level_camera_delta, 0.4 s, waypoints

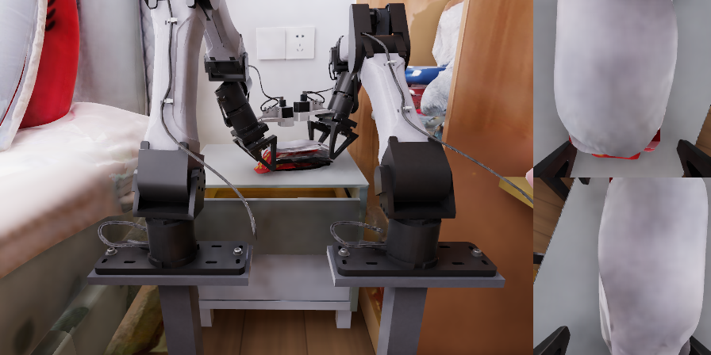R 135 243 842, -37 90 -24, -36 10 93, 92. L -10 252 801, 41 91 11, 35 -5 -93, 92. Camera 285, -1 35 94, 100 2 0

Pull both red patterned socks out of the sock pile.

R503527523512501500500 L496517505503499503500
